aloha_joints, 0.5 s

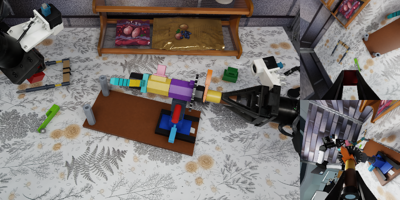R joints -8 84 21 56 -82 64, 275 -174 173, 28 96 -2, 31 -11 -94, 24. L joints -11 78 75 -53 -1 36, 343 240 219, 55 -9 -83, -63 -70 -34, 30. Camera -30 4 590, 59 -2 -81, -2 -100 1
[-0.199, 1.366, 1.309, -0.925, -0.019, 0.625, 0.31, -0.134, 1.467, 0.362, 0.985, -1.427, 1.114, 0.25]

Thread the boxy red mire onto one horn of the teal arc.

[-0.250, 1.234, 1.251, -0.892, 0.205, 0.970, 0.00, -0.134, 1.467, 0.362, 0.985, -1.427, 1.114, 0.00]
